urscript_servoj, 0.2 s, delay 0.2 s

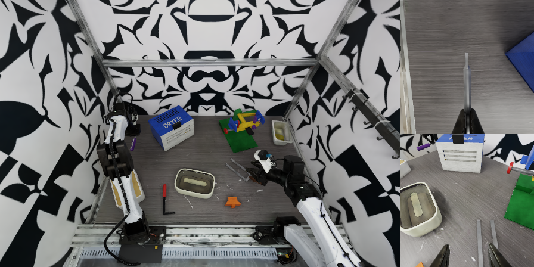R joints 2 44 33 -25 -41 -23, 245 -181 198, 58 68 -45, 75 -66 -3, 46. L joints 15 130 119 -60 4 16, 505 431 102, 32 2 -95, -1 -100 -3, 6. Camera -115 53 894, 62 -1 -78, 0 -100 0
servoj([0.0427, 0.7751, 0.5746, -0.4383, -0.7124, -0.4075]) # right
rq_move(133) # right
servoj([0.2579, 2.2721, 2.0764, -1.0474, 0.0721, 0.2750]) # left
rq_move(239) # left

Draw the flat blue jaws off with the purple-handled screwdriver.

servoj([0.4590, 0.9338, 0.6177, 0.2826, -0.3988, 0.0283]) # right
rq_move(137) # right
servoj([0.0215, 1.8181, 1.6980, -0.6823, -0.0206, -0.2222]) # left
rq_move(255) # left
